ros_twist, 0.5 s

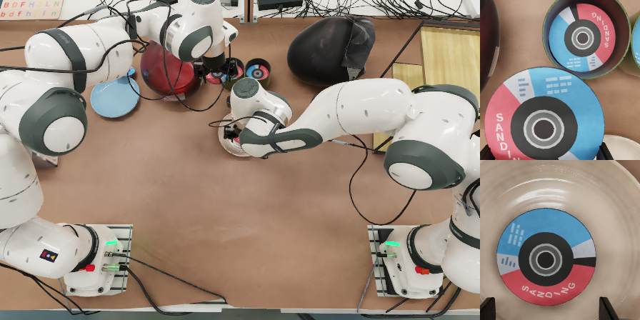R 385 22 34, 0 0 -100, 4 -100 0, 89. L 564 116 155, 0 -3 -100, 2 -100 3, 87. Camera -37 23 1038, 32 1 -95, 0 -100 -2

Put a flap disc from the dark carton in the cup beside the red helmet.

right_twist: {linear: {x: 0.000, y: 0.000, z: 0.000}, angular: {x: 0.00, y: 0.00, z: 0.00}}
right_gripper: {position: 0.089}
left_twist: {linear: {x: 0.017, y: -0.042, z: -0.040}, angular: {x: 0.00, y: 0.00, z: 0.00}}
left_gripper: {position: 0.071}
